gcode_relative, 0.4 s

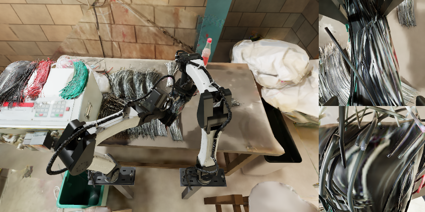R 357 -125 155, -1 0 -100, -53 -85 0, 42. L 266 -53 156, 46 -51 -72, -72 -69 2, 86. Camera -187 -4 877, 56 0 -83, 1 -100 1

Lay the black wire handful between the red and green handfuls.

T1 G91 G1 X0.0 Y0.0 Z0.0 A0.0 B0.0 C0.0 S31.3
T2 G91 G1 X5.0 Y-5.4 Z-7.0 A0.0 B0.2 C-0.1 S85.4
